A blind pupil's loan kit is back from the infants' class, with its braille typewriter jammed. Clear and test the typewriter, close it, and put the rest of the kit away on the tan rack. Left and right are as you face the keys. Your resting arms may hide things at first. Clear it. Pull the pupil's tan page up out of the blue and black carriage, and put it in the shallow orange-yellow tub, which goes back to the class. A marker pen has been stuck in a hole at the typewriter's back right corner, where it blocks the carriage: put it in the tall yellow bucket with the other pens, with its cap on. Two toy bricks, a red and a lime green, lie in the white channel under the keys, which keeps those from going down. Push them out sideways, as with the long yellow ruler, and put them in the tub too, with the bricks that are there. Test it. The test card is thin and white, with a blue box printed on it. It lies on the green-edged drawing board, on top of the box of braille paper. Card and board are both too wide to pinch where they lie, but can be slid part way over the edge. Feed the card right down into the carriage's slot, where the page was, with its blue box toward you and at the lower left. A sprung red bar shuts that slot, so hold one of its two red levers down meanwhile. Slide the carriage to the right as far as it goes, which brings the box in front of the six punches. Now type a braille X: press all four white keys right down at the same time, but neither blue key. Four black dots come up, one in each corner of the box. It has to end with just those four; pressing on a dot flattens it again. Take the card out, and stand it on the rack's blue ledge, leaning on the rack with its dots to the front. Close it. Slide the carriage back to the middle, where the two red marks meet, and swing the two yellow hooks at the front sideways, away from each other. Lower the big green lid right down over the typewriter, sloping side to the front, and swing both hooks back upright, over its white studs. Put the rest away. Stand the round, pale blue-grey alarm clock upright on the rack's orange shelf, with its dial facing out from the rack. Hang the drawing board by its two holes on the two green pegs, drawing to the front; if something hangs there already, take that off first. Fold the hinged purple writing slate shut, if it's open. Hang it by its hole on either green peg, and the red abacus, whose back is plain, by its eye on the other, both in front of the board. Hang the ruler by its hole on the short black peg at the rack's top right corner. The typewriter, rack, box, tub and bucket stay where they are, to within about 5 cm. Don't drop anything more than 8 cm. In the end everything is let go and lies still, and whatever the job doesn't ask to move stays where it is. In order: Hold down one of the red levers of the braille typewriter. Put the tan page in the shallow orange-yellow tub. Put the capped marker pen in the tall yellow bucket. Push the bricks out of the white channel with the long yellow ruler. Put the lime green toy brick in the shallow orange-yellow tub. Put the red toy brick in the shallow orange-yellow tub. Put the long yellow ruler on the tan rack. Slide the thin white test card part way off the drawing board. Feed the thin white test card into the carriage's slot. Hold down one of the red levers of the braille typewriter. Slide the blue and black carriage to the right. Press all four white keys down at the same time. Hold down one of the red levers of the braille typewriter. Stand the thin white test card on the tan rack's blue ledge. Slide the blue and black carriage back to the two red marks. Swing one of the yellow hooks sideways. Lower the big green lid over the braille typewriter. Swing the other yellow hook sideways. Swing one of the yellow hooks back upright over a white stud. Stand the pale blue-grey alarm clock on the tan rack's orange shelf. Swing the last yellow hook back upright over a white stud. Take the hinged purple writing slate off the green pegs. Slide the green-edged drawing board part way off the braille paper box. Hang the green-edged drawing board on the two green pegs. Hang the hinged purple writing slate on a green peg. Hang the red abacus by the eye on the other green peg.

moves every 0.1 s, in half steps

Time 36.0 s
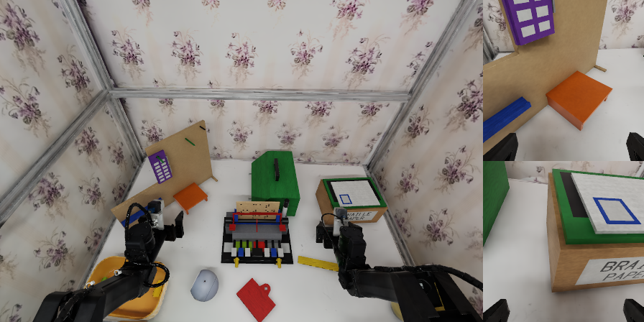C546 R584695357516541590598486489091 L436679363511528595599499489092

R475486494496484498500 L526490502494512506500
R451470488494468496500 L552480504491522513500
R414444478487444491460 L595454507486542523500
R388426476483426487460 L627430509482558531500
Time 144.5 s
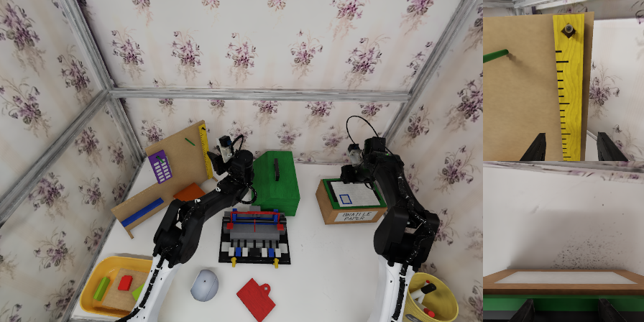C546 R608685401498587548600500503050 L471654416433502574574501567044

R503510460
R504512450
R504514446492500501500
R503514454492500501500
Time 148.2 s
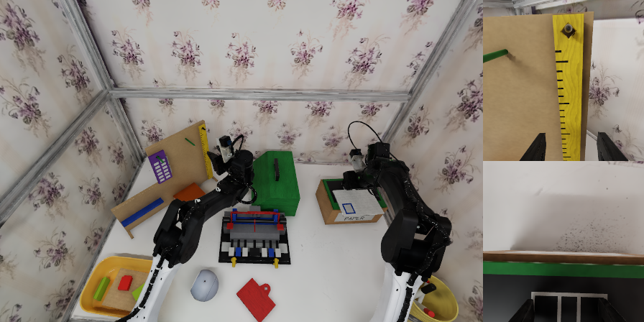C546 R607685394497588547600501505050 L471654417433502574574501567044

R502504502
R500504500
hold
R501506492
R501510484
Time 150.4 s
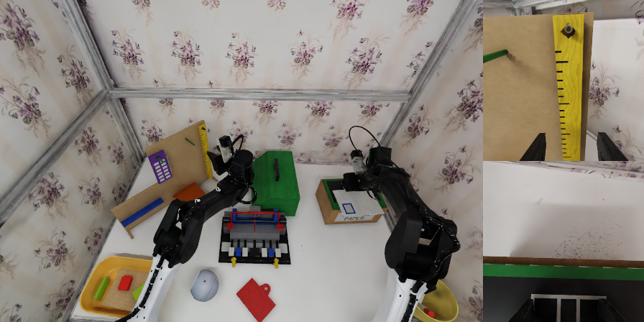C546 R607685394498584554600499506050 L471654417433502574574501567044

R501504490478500504500
R500488506480500503500
R499472518486500501500
R497442508490500501500
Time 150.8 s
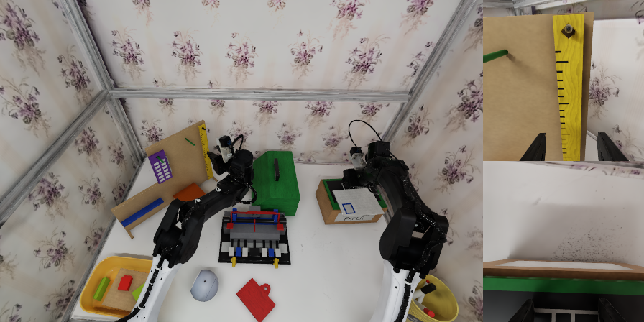C546 R608685397496587549600501506050 L471654417433502574574501567044

R498412498492500501500
R495396490
R491392485
R490412467504518506518
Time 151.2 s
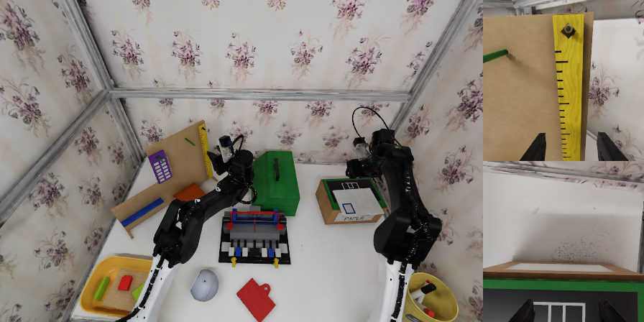C546 R610675400498588547600500505054 L471654417433502574574501567044

R489434457509536509518
R488436441517562515510
R492392448537580513500
R498358450557592506500
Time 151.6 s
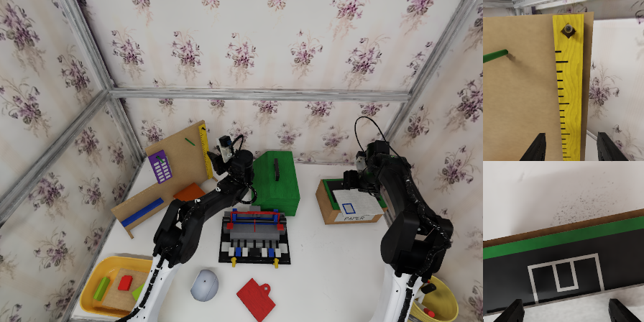C546 R607683387502593537599505483067 L471654417433502574574501567044

R506356443564600503500
R511378429570600501500
R516394421578600500500
R519410428589592505500
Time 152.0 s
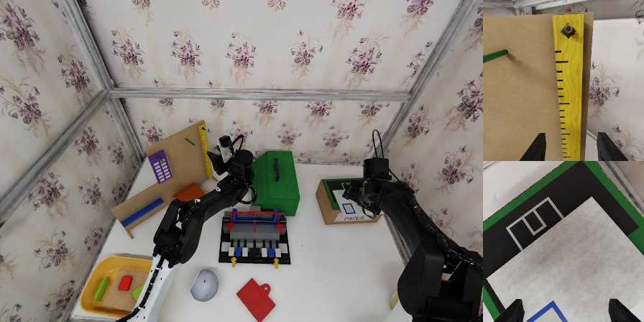C546 R605678368525584548579510440067 L471654417433502574574501567044

R524414442601586509500
R526420466611578516500
R525426480616572521500
R524428496620566527500
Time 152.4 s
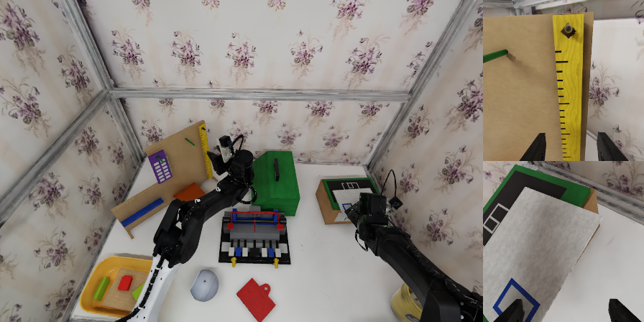C546 R606684355542567561553536423067 L471654417433502574574501567044

R522426504623562531500
R521422508627558535500
R521418510629554539500
R521412512625550539500
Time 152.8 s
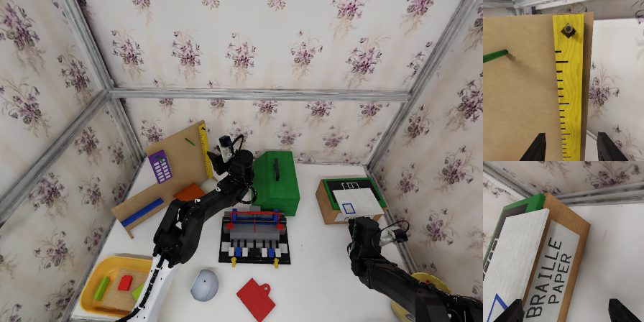C546 R608690350552547571526571434067 L471654417433502574574501567044

R521416512621544539500
R517412515605536532500
R513408513590528527500
R509400519573520517500
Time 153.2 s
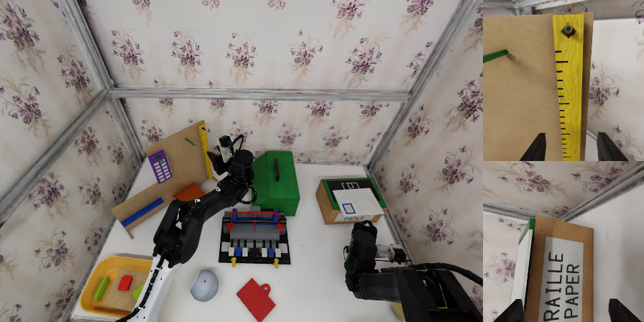C546 R610690349559530575505591459067 L471654417433502574574501567044

R507406518557512510500
R505424516540508505500
R503436512530506504500
R503444512526504502500
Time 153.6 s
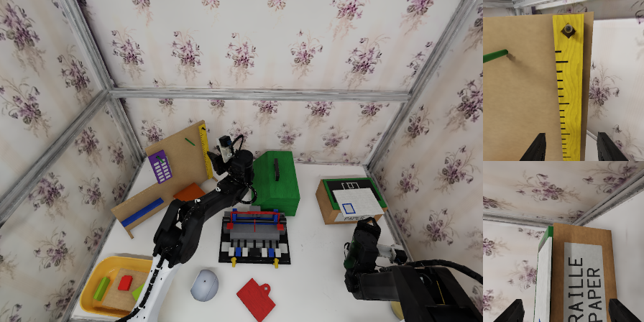C546 R610686350561523576501595470067 L471654417433502574574501567044

R501446510522504502500
R501450510520502501500
R501458510516500501500
R501468510512500499500
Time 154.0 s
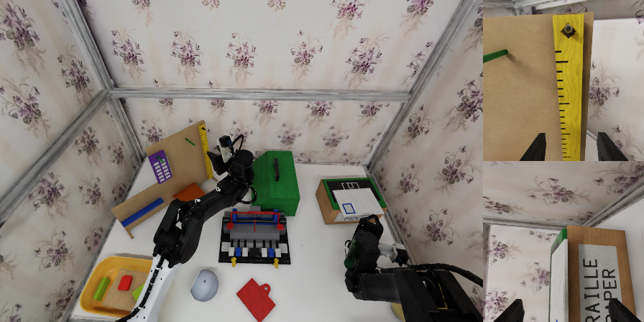C546 R610682351562518576500597477067 L471654417433502574574501567044

R501482508
R500494504
hold
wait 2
R499500520
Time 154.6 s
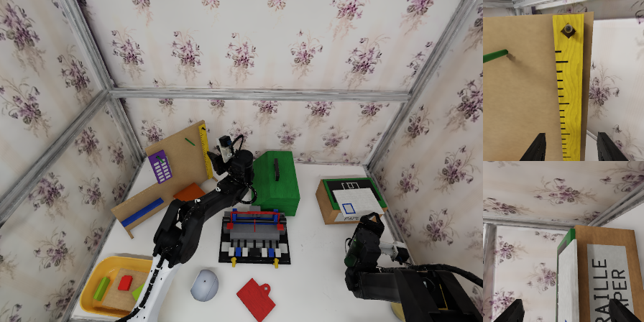C546 R611679352562515577500598480067 L471654417433502574574501567044

R501500542
R500504560
R501518564494498500500
R502524554492498501500
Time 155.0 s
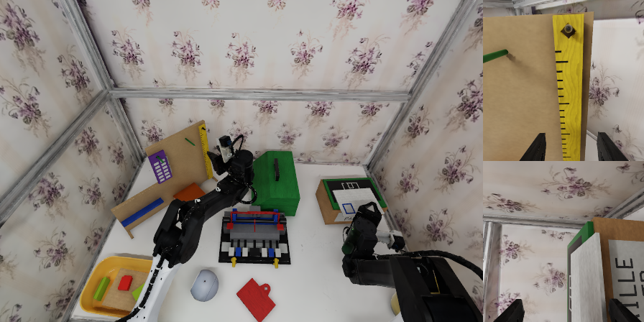C546 R611676361562512577500599484067 L471654417433502574574501567044

R501526546490498499500
R500526528490498499500
R499528512488498499500
R500532502488498499500
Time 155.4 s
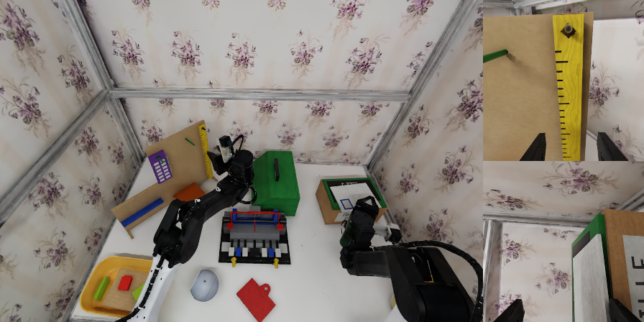C546 R611676366562511578500599485067 L471654417433502574574501567044

R500532500488498499500
R500532500488498499500
R500530500488498499500
R498526500488498499500
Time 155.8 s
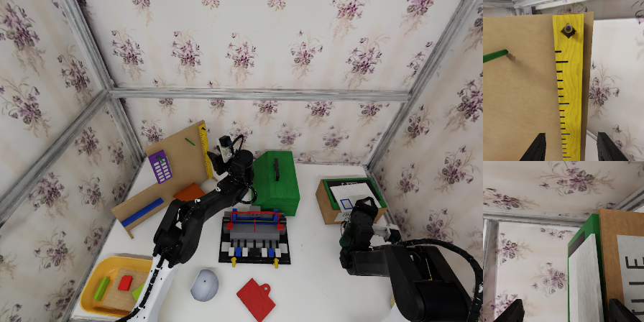C546 R611677366562513577500599484067 L471654417433502574574501567044

R498518500492498501500
R498512500494498500500
R498508500
R498506500
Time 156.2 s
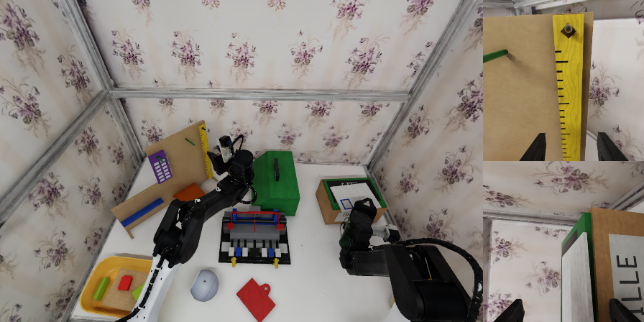C546 R611680366562515577501598480067 L471654417433502574574501567044

hold
hold
hold
hold
R500498500500500500460
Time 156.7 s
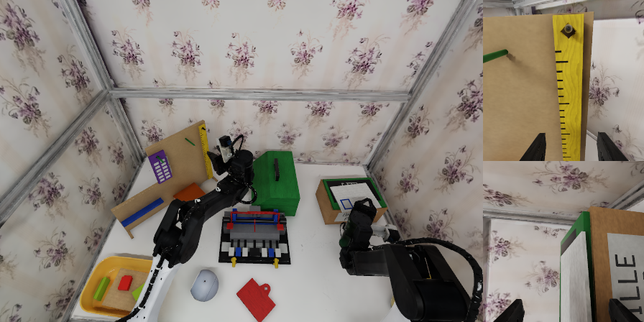C546 R611680366561516577501598480058 L471654417433502574574501567044

R500500500500500500460
R500498500500500500460
R500498500500500500471
R500498500500500500481
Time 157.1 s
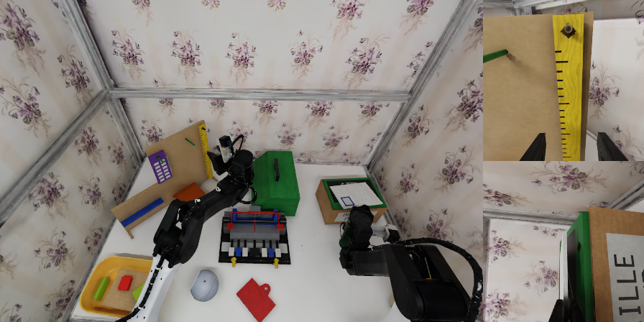C546 R611680366561516577501598479003 L471654417433502574574501567044

hold
hold
R501502490506500500500
R501506482510500501497
R500508474516500501497
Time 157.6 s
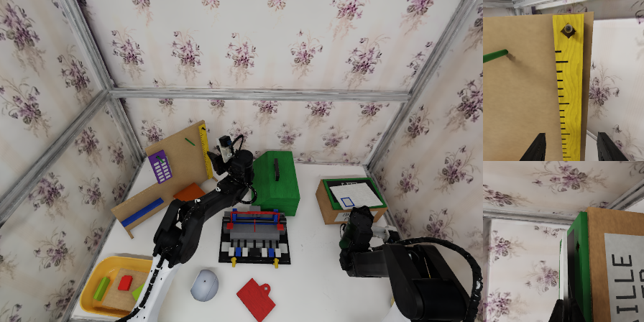C546 R610681365561515578501598481003 L471654417433502574574501567044

R500510472518500501497
R502506478514500501497
R503504480514500501497
R503502480512500501497
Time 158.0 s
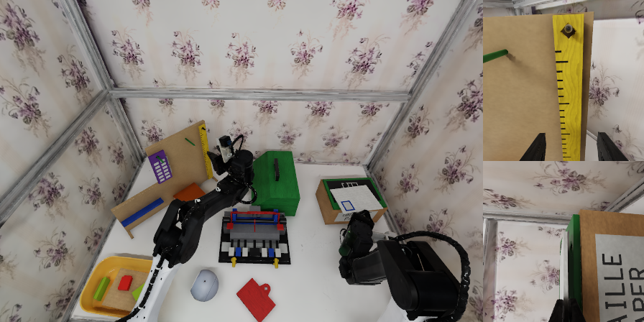C546 R610682362561510579501599486003 L471654417433502574574501567044

R504502478514500501497
R505500482512502501497
R505500482512502501497
R505500482512502501497
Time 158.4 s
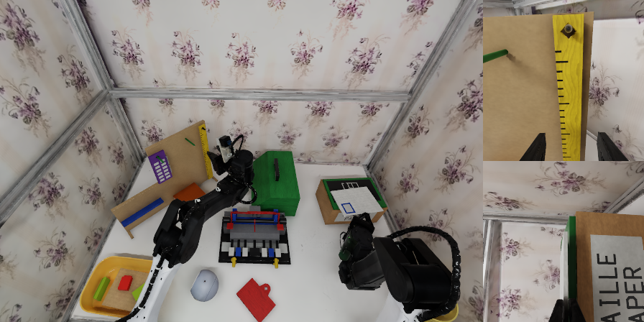C546 R610683360560508579501599490003 L471654417433502574574501567044

R506500479512502501498
R505498484510502501498
R505496488508502501497
R505494492506502502498
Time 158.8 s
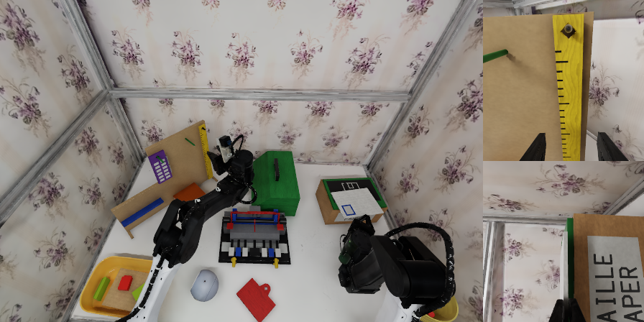C546 R610684358560506579501600492003 L471654417433502574574501567044

R506494494506502502497
R506494494506502502498
R506494494506502502497
R506496494506500502498
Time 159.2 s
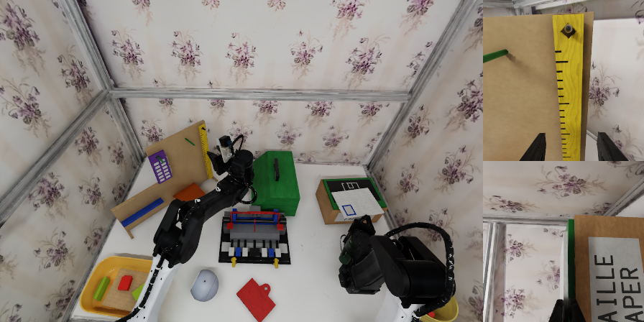C546 R610684358561505579501600493003 L471654417433502574574501567044

R504496496
R502494498
R500492500
R498492500
R498492500
R500492500
R500492500
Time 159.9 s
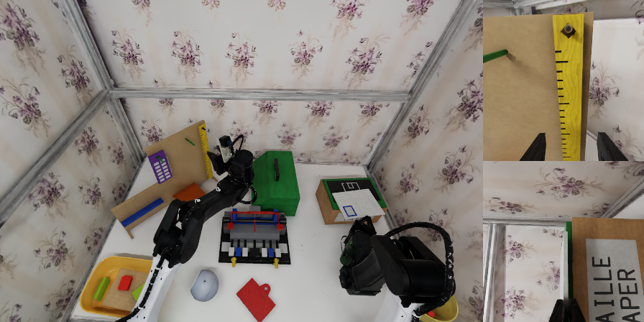C546 R611684357561505579500600493003 L471654417433502574574501567044

R500492500
R500492500
R500492500
R500492500
R500492500
R500492500
R500492500
R500492500
R500492500
R500492502
R500492500
R500492502504502500525
R500492502504502500525
R499492510504498500518
R499492518
